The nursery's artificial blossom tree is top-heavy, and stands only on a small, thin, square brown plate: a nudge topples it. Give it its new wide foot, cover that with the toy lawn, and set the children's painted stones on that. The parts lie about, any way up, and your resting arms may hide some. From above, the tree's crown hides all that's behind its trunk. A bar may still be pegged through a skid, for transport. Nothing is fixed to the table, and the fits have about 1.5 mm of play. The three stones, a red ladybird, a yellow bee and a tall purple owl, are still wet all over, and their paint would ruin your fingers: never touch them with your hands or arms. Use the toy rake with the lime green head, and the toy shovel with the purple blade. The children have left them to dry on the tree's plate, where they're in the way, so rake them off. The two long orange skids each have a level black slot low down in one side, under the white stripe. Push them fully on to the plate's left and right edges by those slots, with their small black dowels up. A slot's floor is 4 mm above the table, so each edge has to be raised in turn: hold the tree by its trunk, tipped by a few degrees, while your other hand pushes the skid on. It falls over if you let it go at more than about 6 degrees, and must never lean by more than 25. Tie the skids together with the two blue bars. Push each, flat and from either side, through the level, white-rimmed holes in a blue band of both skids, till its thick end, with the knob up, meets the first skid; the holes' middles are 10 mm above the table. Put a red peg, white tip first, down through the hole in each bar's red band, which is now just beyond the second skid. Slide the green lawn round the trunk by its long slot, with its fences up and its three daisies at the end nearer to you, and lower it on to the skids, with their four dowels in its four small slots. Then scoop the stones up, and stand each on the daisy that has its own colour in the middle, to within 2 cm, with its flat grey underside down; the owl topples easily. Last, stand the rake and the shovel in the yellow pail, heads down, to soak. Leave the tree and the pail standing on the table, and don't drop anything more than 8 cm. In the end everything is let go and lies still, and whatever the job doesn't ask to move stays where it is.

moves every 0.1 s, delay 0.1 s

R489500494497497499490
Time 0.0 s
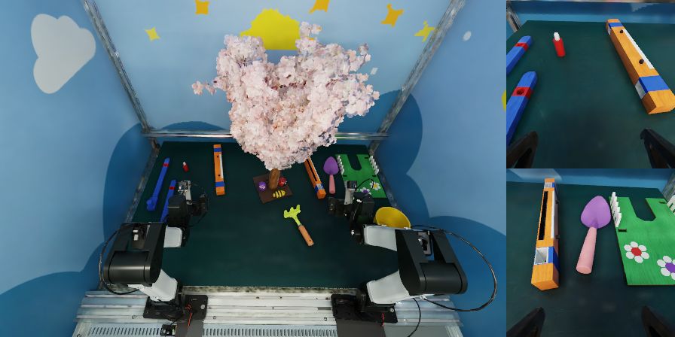C550 R594699378504553585600497498091 L438698380499544590600495503091

R478501489493495499490
R467500483490492498479
R462497480488491498483
R468496483489493498491
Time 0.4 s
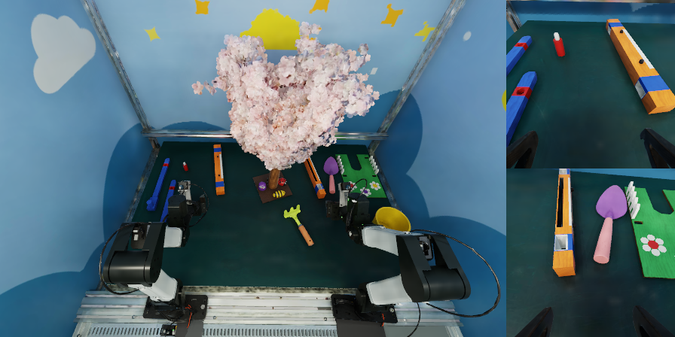C550 R586700374498559581600496506070 L438698380499544590600495503091

R470498482487494498483
R469501479486494497483
R470501479487494497491
R469499478487494497489
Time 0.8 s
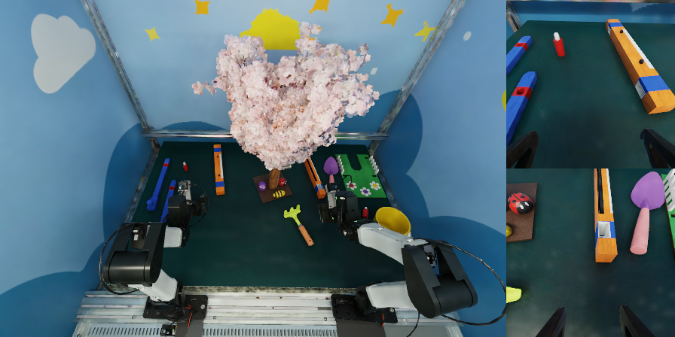C550 R574700369490568572598495518050 L438698380499544590600495503091

R469499478486494497489
R471497480487495497493
R472498480488495497500
R476501480488496497500
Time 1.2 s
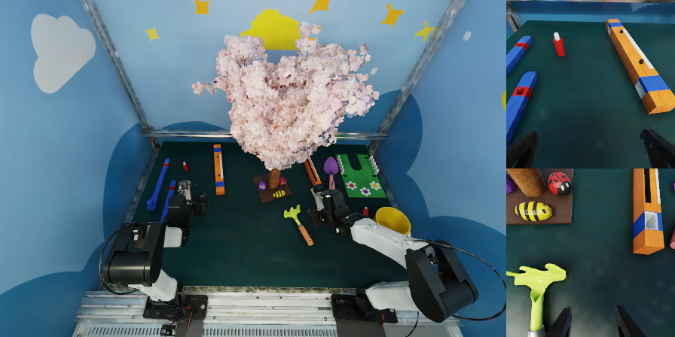C550 R562699364485577562596496528040 L438698380499544590600495503091

R479504481488496496500
R483504485489497496500
R490503489492499497500
R492501491494499498500
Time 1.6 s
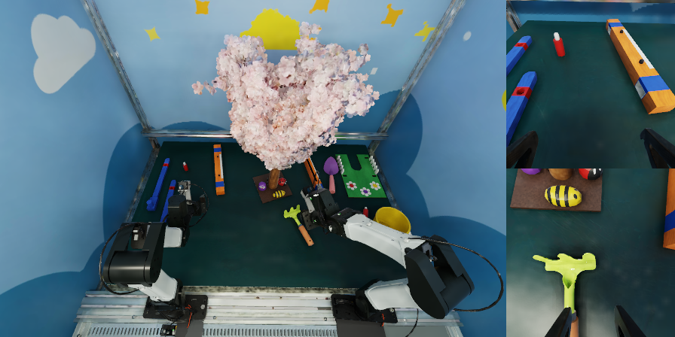C550 R554699359483583553594497535039 L438698380499544590600495503091

R493500492495499498500
R491499494496499498500
R490499495496499499500
R491499495496499499500
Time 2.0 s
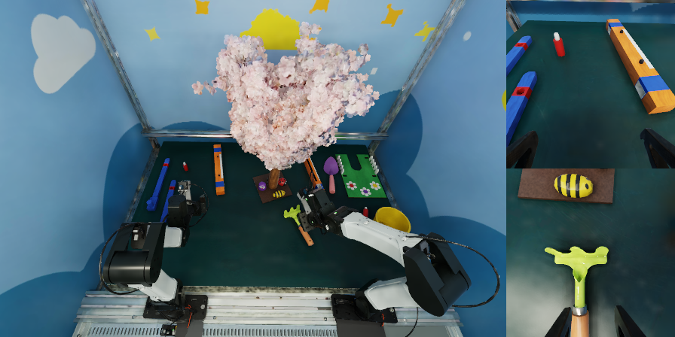C550 R551700356483586548593498537039 L438698380499544590600495503091

R492499496496499499500
R492498496496499499500
R493498496497499499500
R495498497
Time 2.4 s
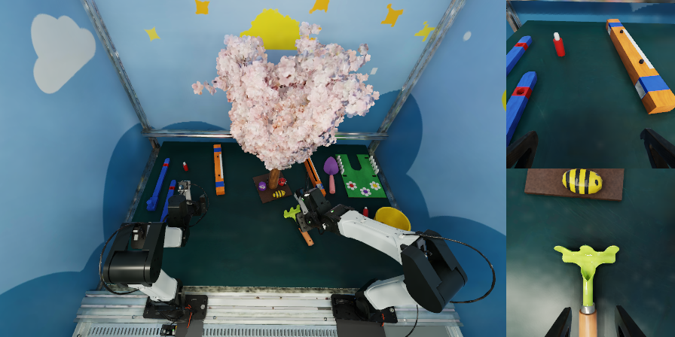C550 R549700355483587546592498539039 L438698380499544590600495503091

R497499498
R498498499
R498498500
R498498500
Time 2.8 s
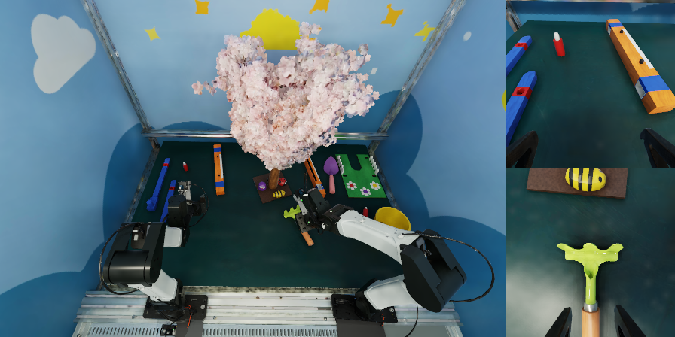C550 R548700355483588545592498539039 L438698380499544590600495503091

R498498500
hold
hold
hold
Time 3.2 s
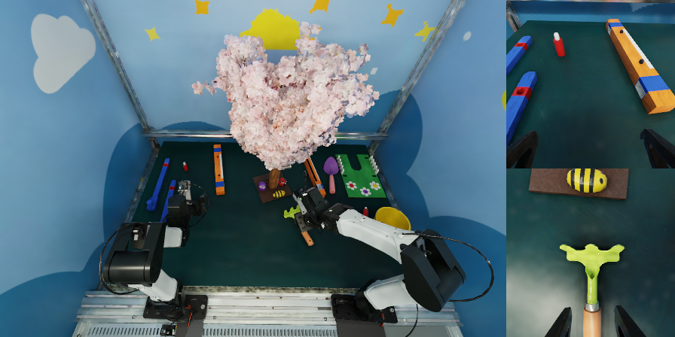C550 R548700355483588544592498539039 L438698380499544590600495503091

hold
R499509502502500498500
R498516504504500496500
R499516504504500496500
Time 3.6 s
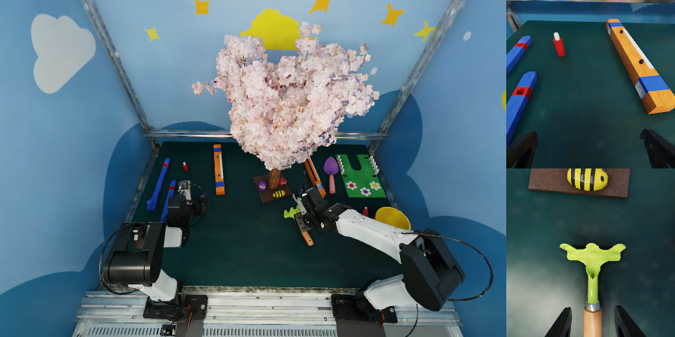C550 R547700354484588544592498539039 L438698380499544590600495503091

R502517505504501496500
R503515507504501496500
R503515507504501496500
R503513505504501497500
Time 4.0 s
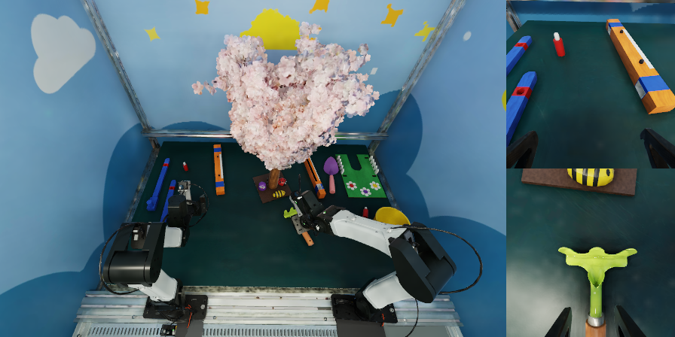C550 R546705356486588545592494540039 L438698380499544590600495503091

R504511504503501498500
R503510505503501498500
R503511505503500498500
R504513504
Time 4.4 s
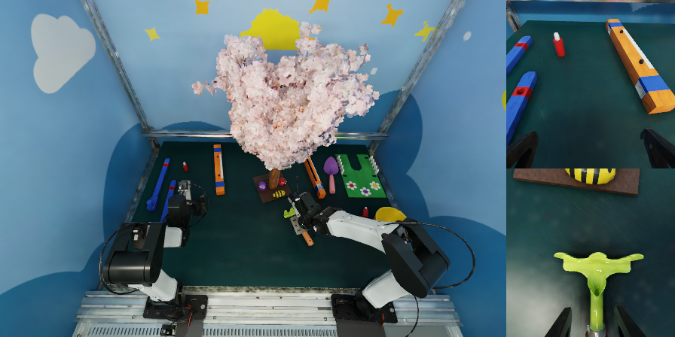C550 R546708357487588546592493539039 L438698380499544590600495503091

R504512504
R504509503
R505506502
R506504501
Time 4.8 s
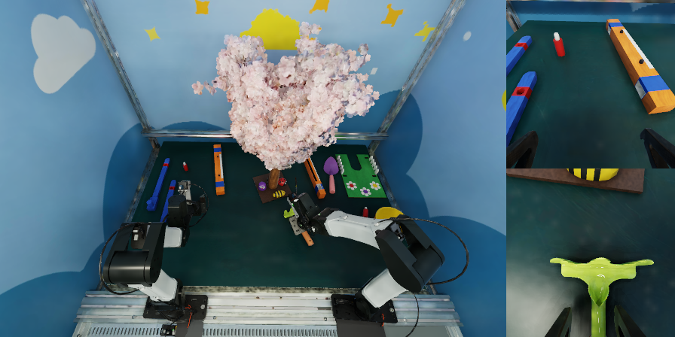C550 R545710358487588547592492539039 L438698380499544590600495503091

R506504500
R506504500
R507505500
R506503500501500498461
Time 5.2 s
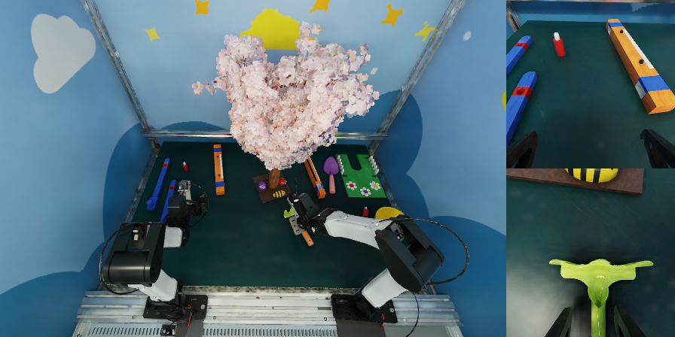C550 R546710358487587547592492539039 L438698380499544590600495503091

R503502501501500499461
R501500501501500500483
R501500500500500500488
R501500500500500500488
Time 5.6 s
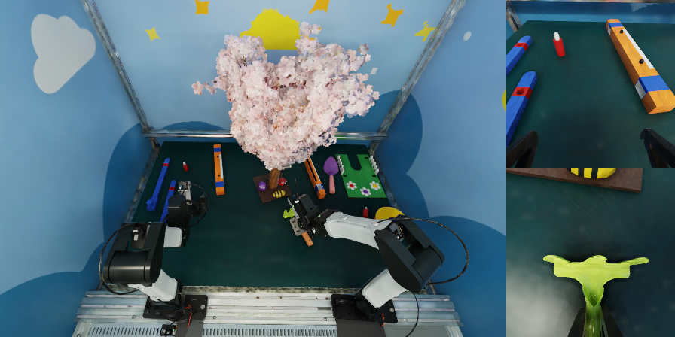C550 R546711358488587548591491539012 L438698380499544590600495503091

R501500499500500500488
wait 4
R501486499 L512495494502501496483
R501472499 L524490487503501493483
R498463498499501503490 L535484481505502489465
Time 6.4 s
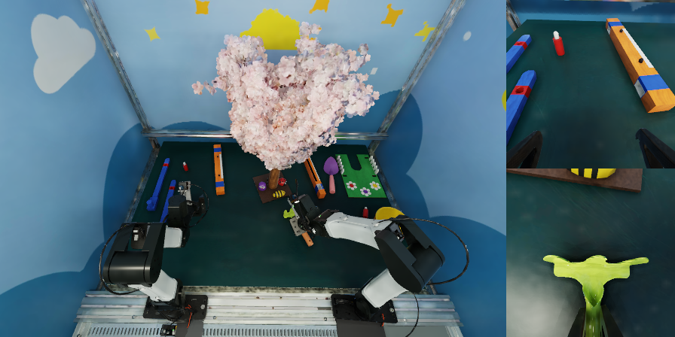C550 R547711357489587548591490540012 L440698379501544590600494502079

R493456500499502507490 L538479481507501487474
R490457499499502510490 L535481481506499486487
R492471496497502509490 L521489486503498489500
R490478493496502512490 L520489485503497489500
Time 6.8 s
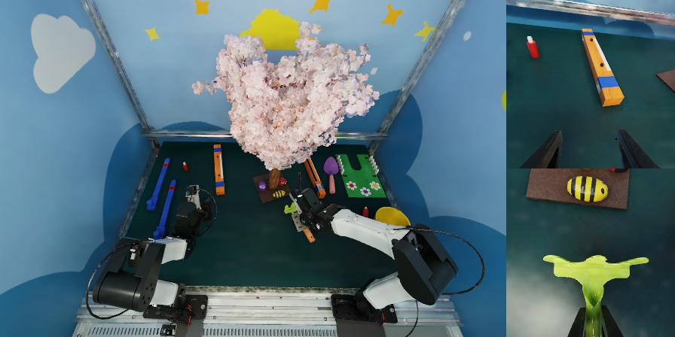C550 R546700357486586549592493539012 L453692373511537592598483495048

R487481492495503515490 L522488482502497487500
R483477492496504519490 L531487477502499486500
R485479494497503516490 L520490483502498489500
R484480493497503517490 L516492482501497488500
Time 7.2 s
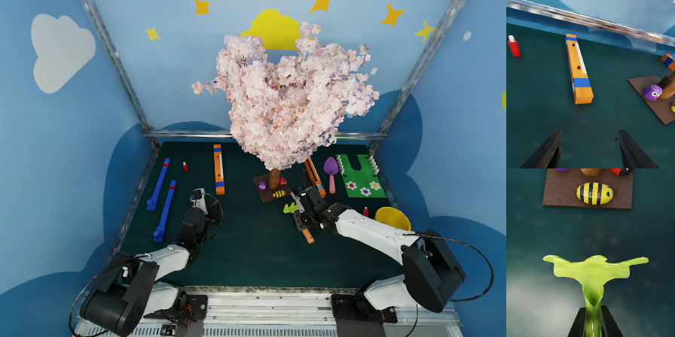C550 R544696355478586546593504537012 L463687367517531594596471492048

R484482492496503518490 L518494479500497487500
R483481491495504520490 L526490473501499484500
R485482494497503516490 L517492481500498488500
R483480494497503518490 L513494481499497487500
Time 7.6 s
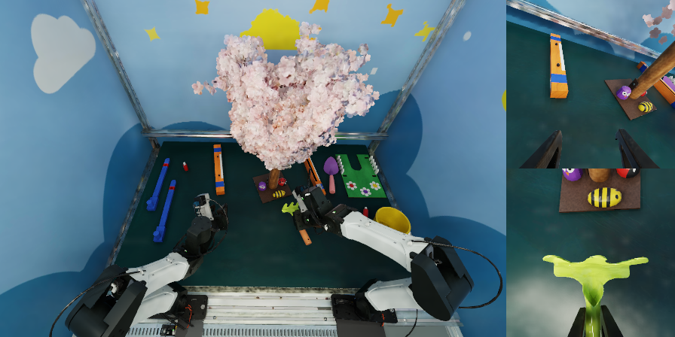C550 R541693353469584544593517534012 L471683360524525594591459488048

R482479493497503520490 L514494478498498486500
R481478492497503521490 L521492473499500485500
R479475492497504523490 L520490471499500483500
R478473493497504524490 L518492471497499483500
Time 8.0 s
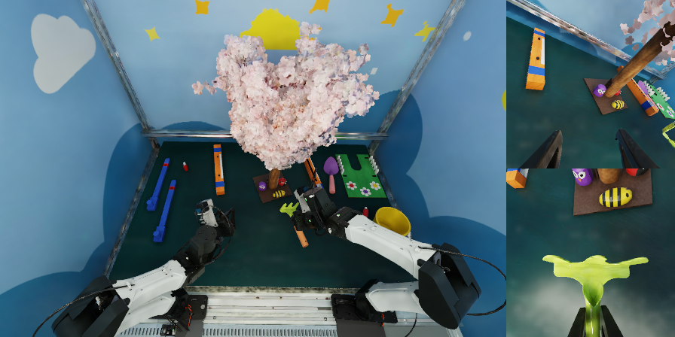C550 R538691350459580543591530530012 L479678353531520593583446484048

R479474493497503523490 L514495474496498485500
R477472492497503525490 L513494474496498484500
R475470491497503527490 L513493472495498483500
R477472493497502523490 L509494478496497485500
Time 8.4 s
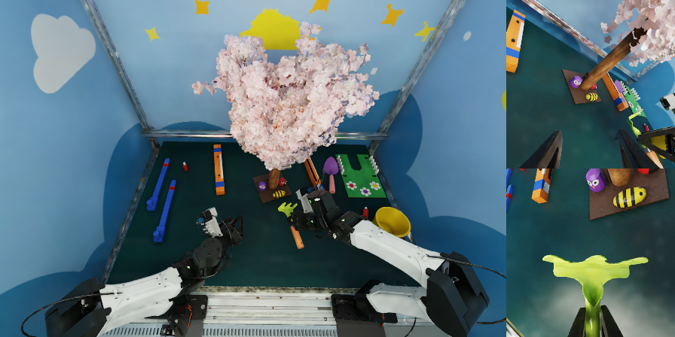C550 R535687348448573543585547524012 L487674342539515591571432481048

R476468492497503525490 L507492478496497484500
R473466490497503528490 L508490477496498483500
R472464487497503530490 L513486470495500480500
R471461487497503532490 L513483467494501478500
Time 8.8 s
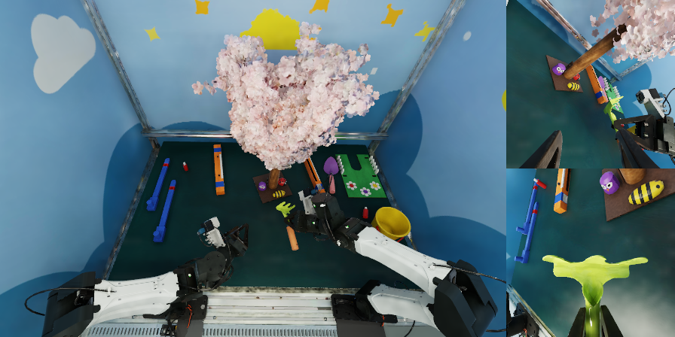C550 R531683345437564544575563517012 L493671333545512589557420481048

R475464493498502526490 L506486479495498483500
R475463492498502527490 L505483480494498482500
R475461491498502528490 L507481477492499480500
R474459487497502531490 L512478468491502477500
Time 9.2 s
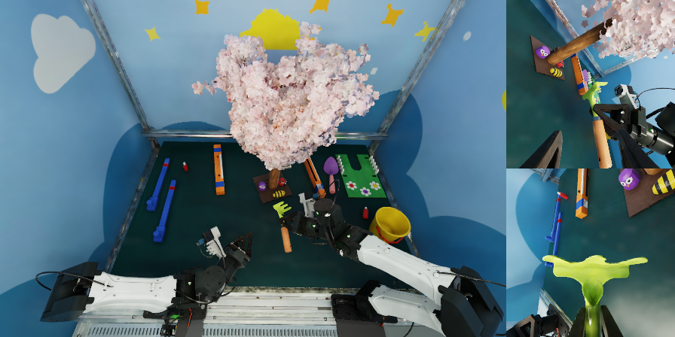C550 R525678342427551546561578511012 L497667323551507586540410484048

R473455487497503533490 L511478467490502477500
R475454490498504533490 L508481471490501478500
R478455492499504531490 L506483475490500480500
R482456495499505528490 L504484481491499483500
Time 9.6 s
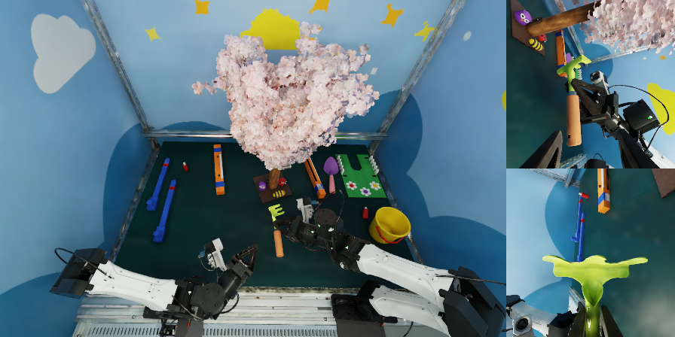C550 R519674337418535545541591505012 L502662311559503581519402491048

R484457496500505526490 L503485485492499485500
R486460497500504524490 L502486489494499487500
R488465497500504521490 L502489491495499490500
R489470498499503519490 L502490492496499492500
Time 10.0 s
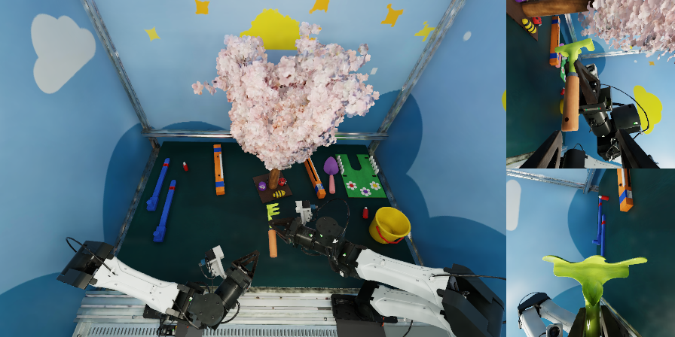C550 R515667335415520549523597502012 L504659306561501579505400498048

R491474498500502515490 L502491494497499494500
R492476498500502514490 L501492496498499495500
R493476497500502514490 L500493498499499497500
R492477496500501514490 L500494498
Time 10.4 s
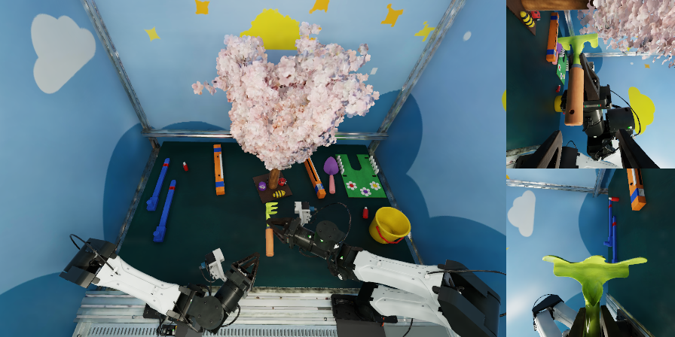C550 R513664334415512551513599500012 L504658305561500580500400500048

R492478497500501514490 L501495498
R494480498501501512490 L501496498
R496481498501500509490 L501497499
R497482499501500508490
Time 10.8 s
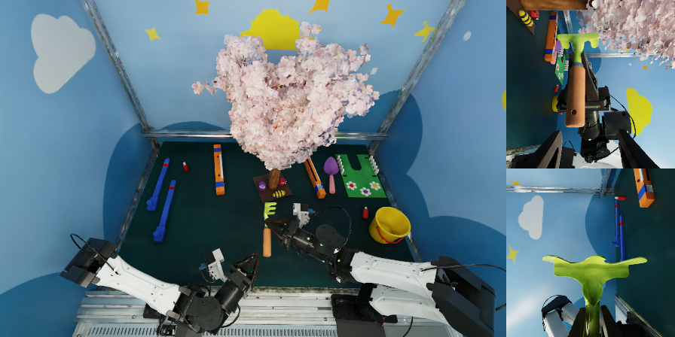C550 R511662333415506552507600499012 L504657304560500580498400501048

R497483499501499507490
R496483498502499506490
R496485498502499506490
R497487498501499505490
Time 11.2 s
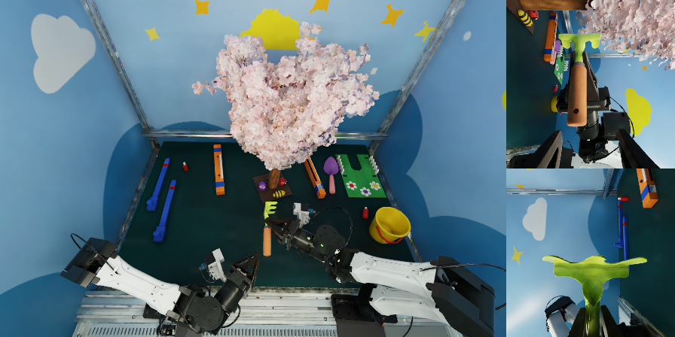C550 R511661333415504553504600499012 L504657304560499580498400501048

R497489499501499503490
R498493500
R498494500
R498495500
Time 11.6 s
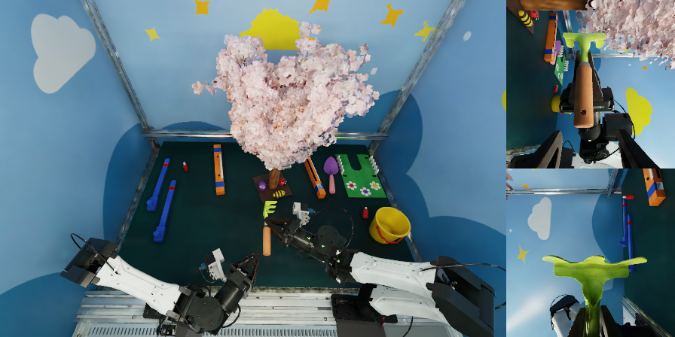C550 R511659333415501553501600499012 L504657304560500580498400501048

R499497499
R499499499
hold
hold
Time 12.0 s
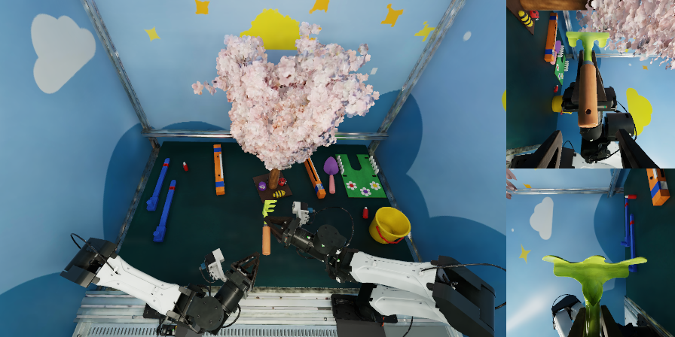C550 R510658333415500552500600500012 L504657304560500580498400501048

hold
L506499510500498502500
L511499519500497504500
L511500518500497504500
L512502517500499504500
L512503515499501504500
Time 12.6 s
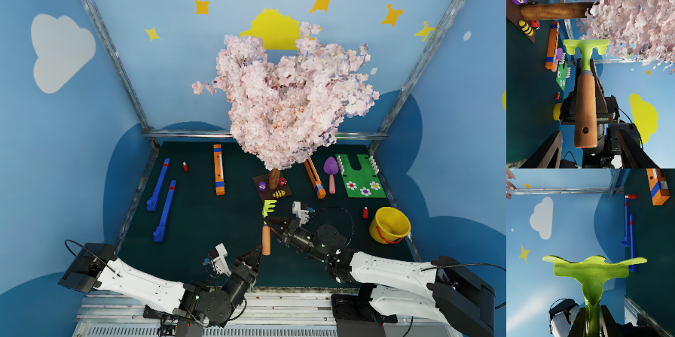C550 R510658333415501552501600500012 L506657309556501583503400500048

L512501516499501503500
L510500514
L510502510
L509503509499501501500
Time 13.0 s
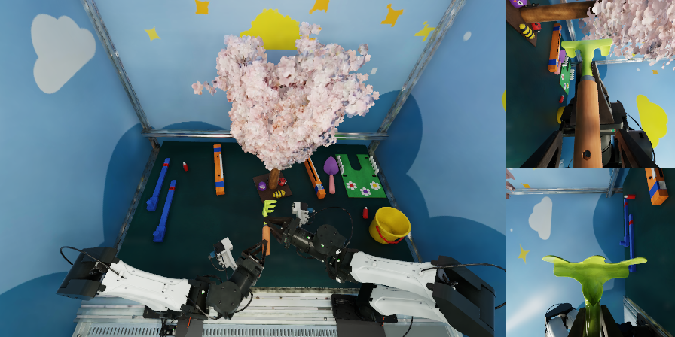C550 R510658333415501552501600499012 L509657313555504583507400500048

L508501509
L507499509
L506499509
L505498508500501497500
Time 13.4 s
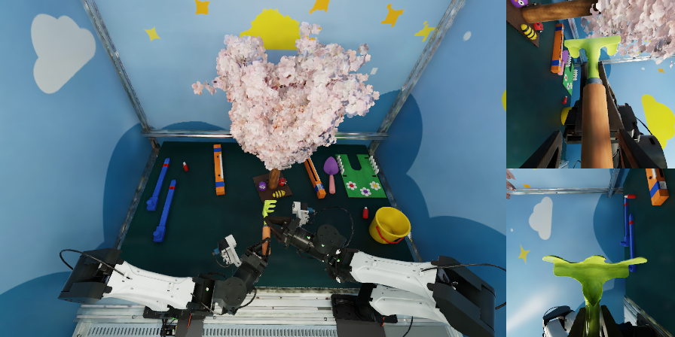C550 R510658333415501552501600500012 L512659316555506583510401500048

L504496505500501496500
L503495503500501496500
L501495503500501497500
L500496503
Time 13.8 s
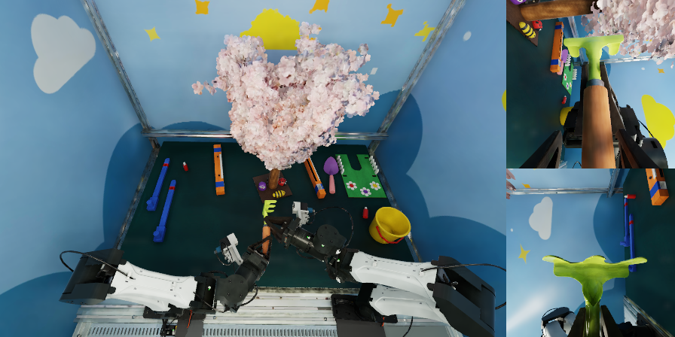C550 R510658333415501552501600500012 L513659317556506583509400501048

L500496503
L500497502
L500497501500500499460
L500498501500500499460
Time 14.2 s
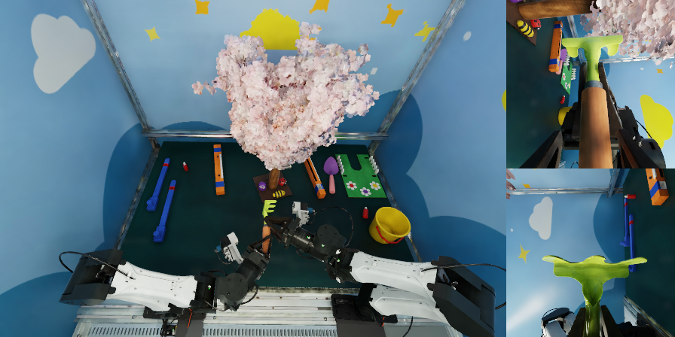C550 R510658333415501552501600500012 L513659317556505583508400501038

L499499500500500500472
L499501500500500500479
L499501500500500500479
L499501500500500500479
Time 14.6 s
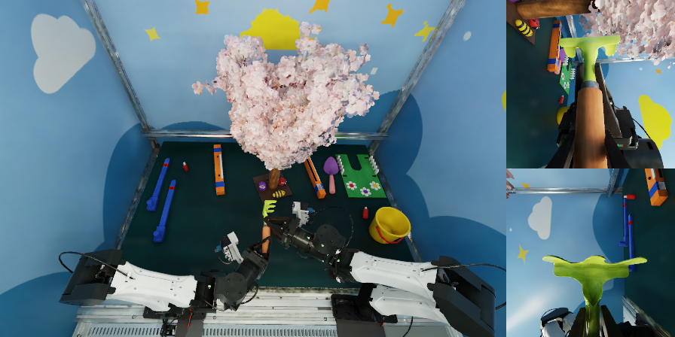C550 R510658333415501552501600500012 L513658317556505583507400501022

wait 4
R500499500500500501522
R500499500500500501522
R500499500500500501518
R500502500
R500504500
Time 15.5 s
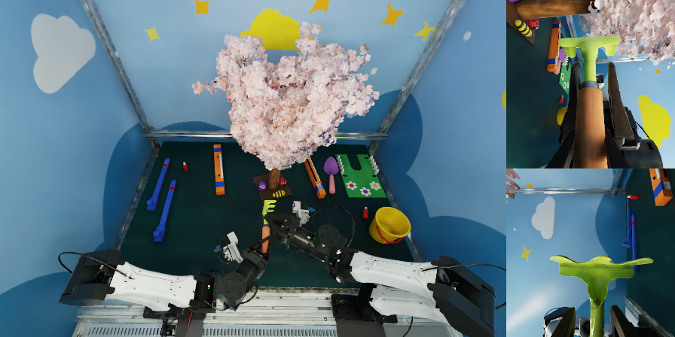C550 R510657333415499552500600501032 L513658317556505583507400501022

R500504500
R510504495
R517505490
R522506487
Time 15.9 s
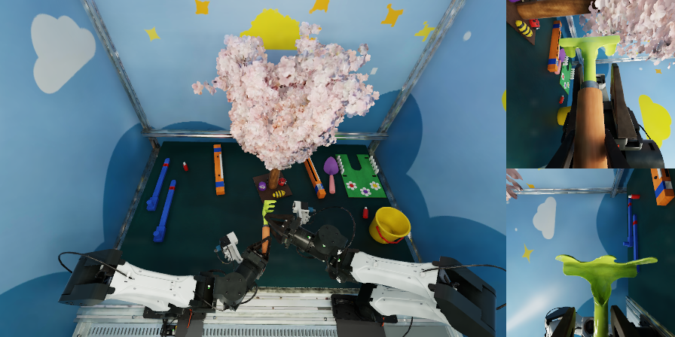C550 R511656333415498552499600501032 L513658317556505582507400501022

R517509491498500497500
R513513494498500496500 L500502501
R511520495496500494500
R512523494496500493500
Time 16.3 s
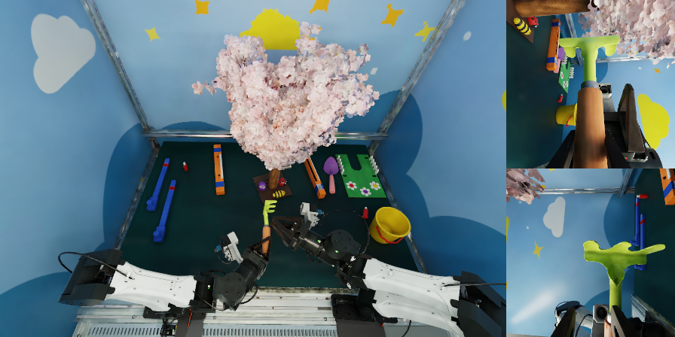C550 R516652329415494552495600503032 L513658317557504582506400501022

R512520495496500494500
R510519496497500495500
R510521497496501494500
R510521497496501494500
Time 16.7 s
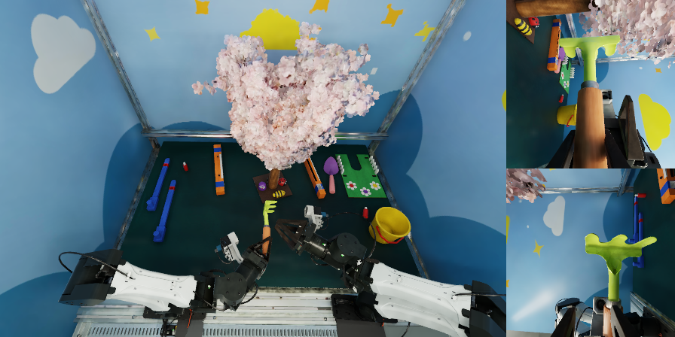C550 R519653327415494552495600503032 L513658317557505582507400501022

R510519497496501494500
R507519499497501494500
R504521501496501494500
R502522502496501494500
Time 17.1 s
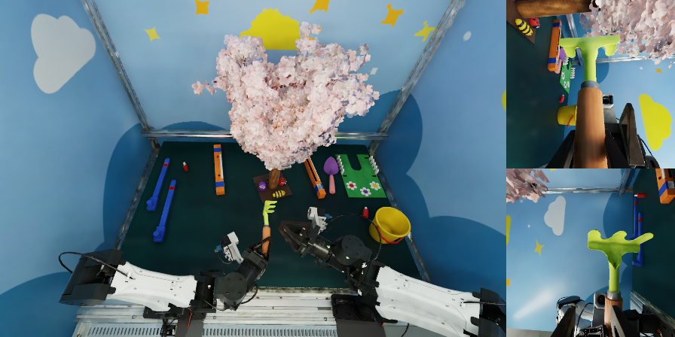C550 R521652325415494552495600503032 L513659317557505582507400501022

R502521502496501494500
R502520502497501495500
R502519502497501495500
R502516502497501496500
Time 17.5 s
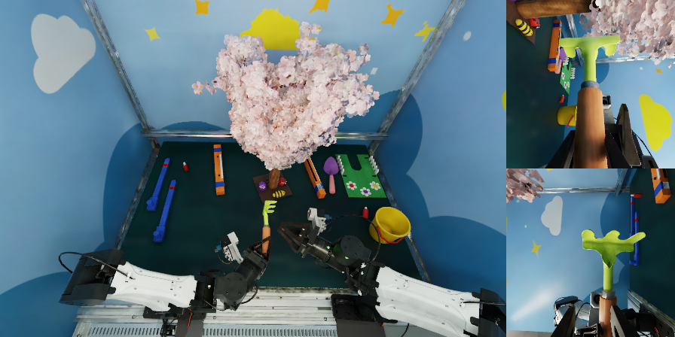C550 R522654325414497552497600502032 L513659317556505582507400501022

R501509502498501497500
R500504502
R500502501
hold
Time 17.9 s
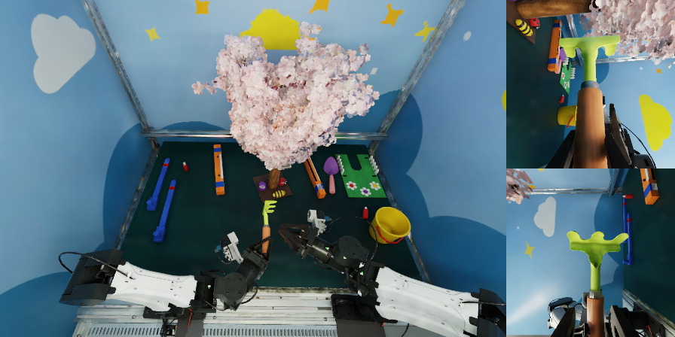C550 R522657325415500552500600500032 L513659317556505582507400501022

hold
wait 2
R507502504503500496500 L502503503500500505490
R514505507504500490500 L505506507499500511490
R522510511507499483500 L509510511499501517490
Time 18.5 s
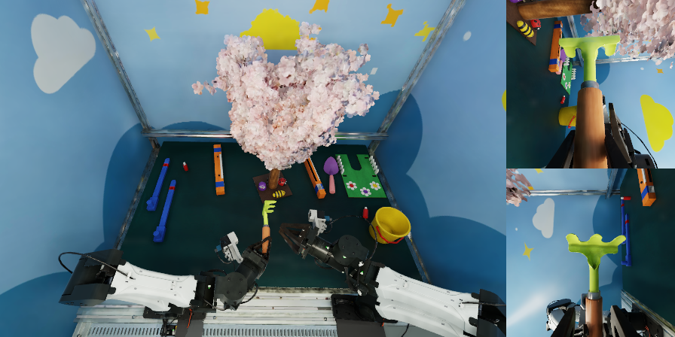C550 R523659327416502554502600499032 L513659318555506583510400501022

R525511510509497478500 L513512512498503521490
R525512510510496475500 L514518512497505525490
R525515507510494473500 L514521511496505528490
R524518506510493472500 L514522511496506529490
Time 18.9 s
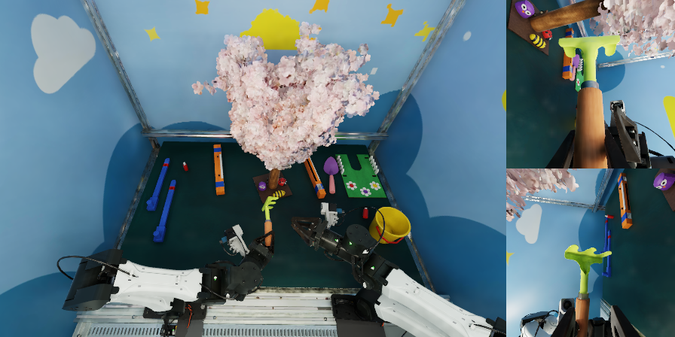C550 R534662334420514558521598505032 L516662324552518584527404503022

R525518506510492471500 L514523510496506530490
R525516505510492471500 L512523511497506530490
R526513506511492472500 L511523510497506530490
R526516507510492472500 L510522511497506529490
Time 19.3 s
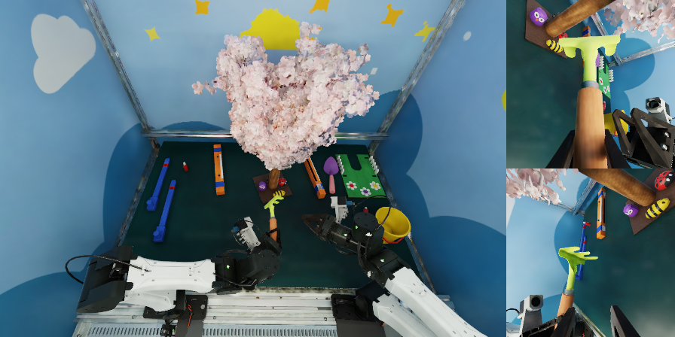C550 R544666338426531560546588512032 L520668329546534582552415506022

R526517508510492472500 L510520511496505529490
R526516508511492472500 L510520512496505529490
R527513509511493472500 L509519512496505529490
R528511511512493472500 L507521511496505530490
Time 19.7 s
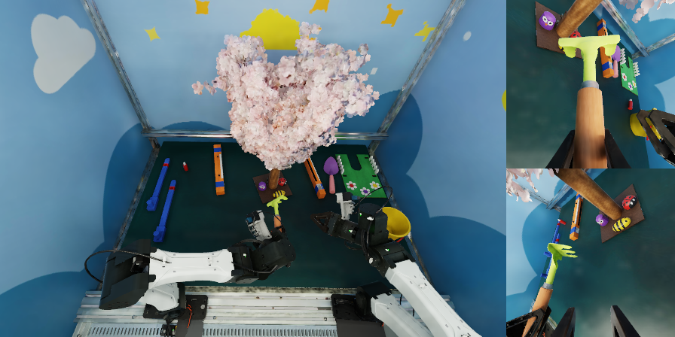C550 R554672343435546561568571518032 L524673334537548580573432507022

R529510513512494472500 L506521511496505530490
R530510515512495472500 L506520511496505530490
R531510516512495471500 L504520512496504530490
R532509517513496471500 L503519512497504530490
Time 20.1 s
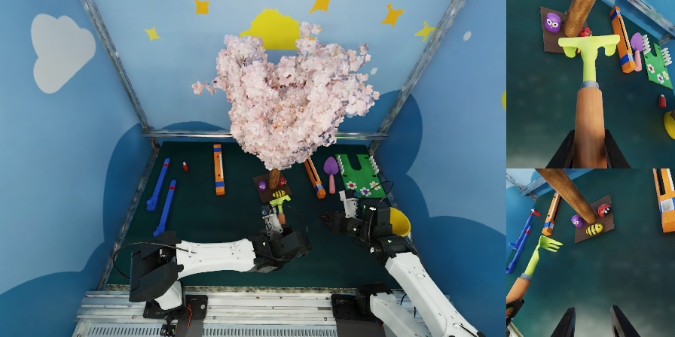C550 R564677347447557563583550524032 L528679339524558577588454507022

R533508519513496471500 L502520512496504530490
R534507519513497471500 L501519513497504531490
R534506521513497471500 L500518514497503531490
R530503520513497474500 L497515519498503526490
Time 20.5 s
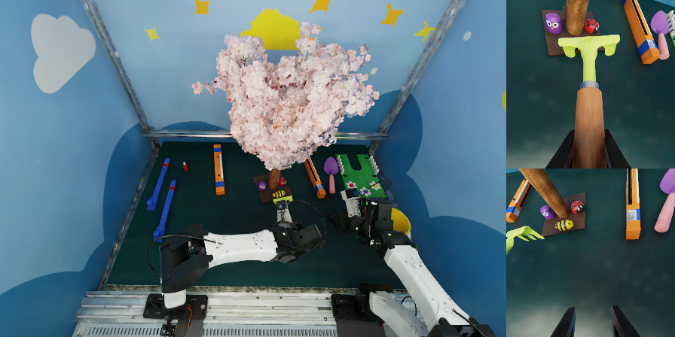C550 R574683351462565566592526528032 L532685343511566575597478506022

R527502519512497477500 L493513525499502522490
R518499513509497484500 L489509530500501516490
R510499509506498490500 L490505533501501511490
R504499505504498494500 L493504530501502507490
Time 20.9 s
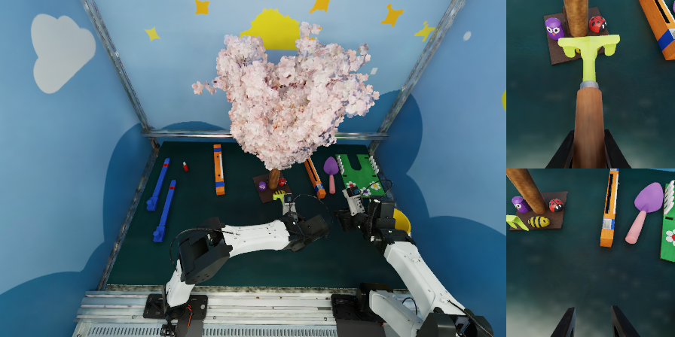C550 R582685355473566571595505531032 L532689352500568573600495506022

R502499503503499496500 L497503528501502505490
R501499502502499497500 L503501518501503503490
L505502515501503502490
L505503513500503501490
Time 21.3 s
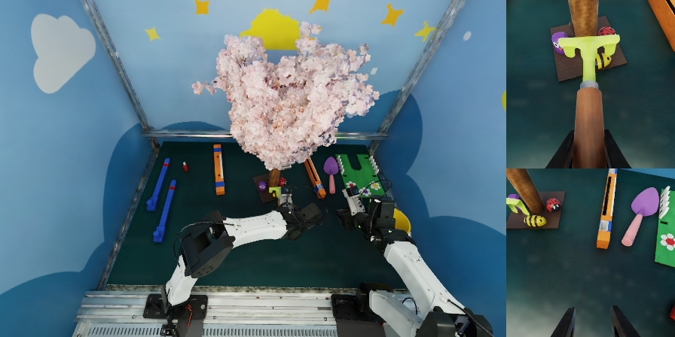C550 R583684356475565571595501532032 L529690360496567574600499506022

L504503515
L504503512
L504502510
L505502508
